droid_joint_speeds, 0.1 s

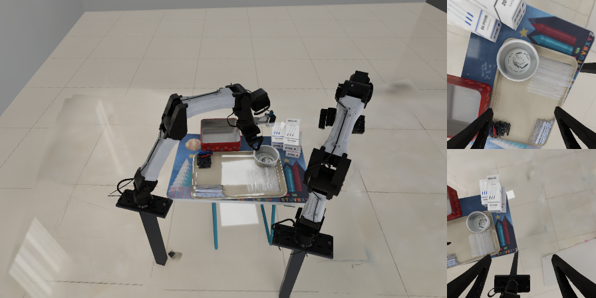R joints -13 76 97 -83 -5 -12, 275 -356 311, 49 -2 -87, 0 -100 2, 95. L joints -50 123 121 -73 3 6, 303 -56 159, 14 -23 -96, -83 -55 1, 94. Camera -599 -182 953, 71 19 -68, 26 -96 0

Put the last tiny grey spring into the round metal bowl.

[0.00, 0.00, 0.00, 0.00, 0.00, 0.00, 0.00, -0.01, -0.19, -0.29, 0.12, -0.04, -0.08, 0.00]
